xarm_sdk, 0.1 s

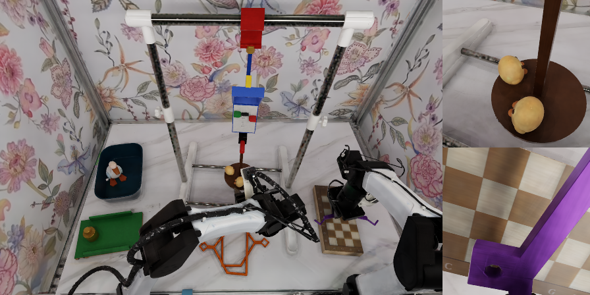R 247 -312 87, 1 0 -100, -98 -21 -1, 11. L 302 -15 155, 85 27 -46, 31 -95 1, 52. Camera -129 59 887, 64 0 -77, -1 -100 0
right.set_servo_cartesian([247.1, -312.5, 86.7, -179.6, -0.3, -77.9])
right.set_gripper_position(99)
left.set_servo_cartesian([301.6, -15.1, 155.1, 178.7, -62.9, 19.0])
left.set_gripper_position(465)

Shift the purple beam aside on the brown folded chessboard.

right.set_servo_cartesian([243.5, -308.9, 80.7, -180.3, -0.1, -88.1])
right.set_gripper_position(0)
left.set_servo_cartesian([301.7, -13.2, 153.9, 182.0, -63.5, 16.4])
left.set_gripper_position(462)
